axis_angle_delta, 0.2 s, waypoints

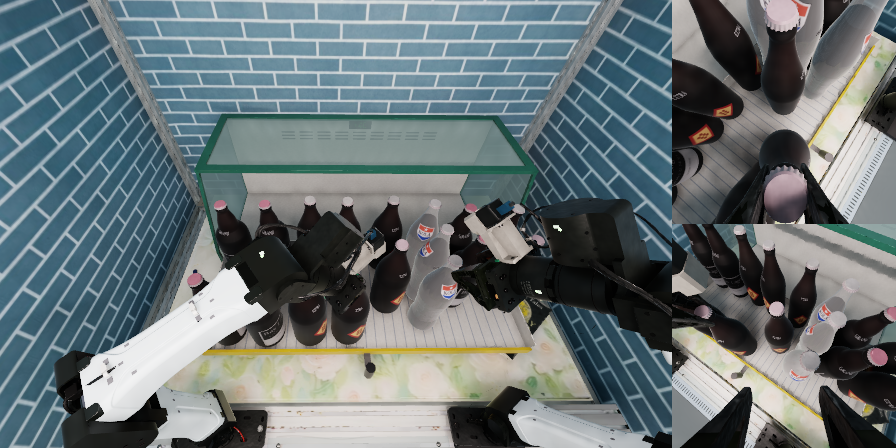R 192 -175 387, 58 39 -71, 56 -83 1, 59. L 215 16 294, 36 -49 -80, -80 -59 0, 28. Camera -61 61 798, 65 -2 -76, -1 -100 1

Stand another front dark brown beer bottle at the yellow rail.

right rotation: -0.14 0.57 -0.81 0.1; gripper: 5.9
left position: -0.9 1.1 -2.1; rotation: 0.79 0.62 0.00 5.9; gripper: 6.0
